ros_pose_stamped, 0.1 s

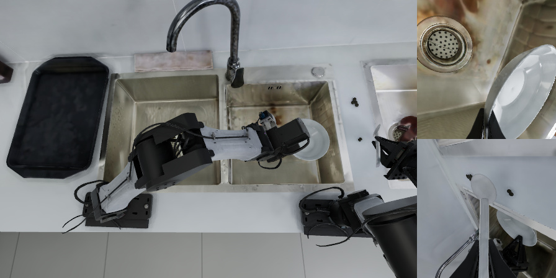R 183 -398 96, 75 29 -60, -66 20 -72, 13. L 200 -198 -33, 20 -50 -84, 32 -78 54, 6. Camera 0 1 710, 29 7 -96, 3 -100 -6
right_pose: {position: {x: 0.1825, y: -0.3984, z: 0.0958}, orientation: {x: -0.611, y: 0.653, z: -0.166, w: 0.416}}
right_gripper: {position: 0.0126}
left_pose: {position: {x: 0.2001, y: -0.1980, z: -0.0335}, orientation: {x: 0.942, y: 0.184, z: 0.051, w: 0.278}}
left_gripper: {position: 0.0059}

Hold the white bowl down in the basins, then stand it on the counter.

right_pose: {position: {x: 0.1825, y: -0.3985, z: 0.0956}, orientation: {x: -0.611, y: 0.653, z: -0.166, w: 0.416}}
right_gripper: {position: 0.0000}
left_pose: {position: {x: 0.2025, y: -0.2001, z: -0.0333}, orientation: {x: 0.940, y: 0.185, z: 0.053, w: 0.281}}
left_gripper: {position: 0.0000}
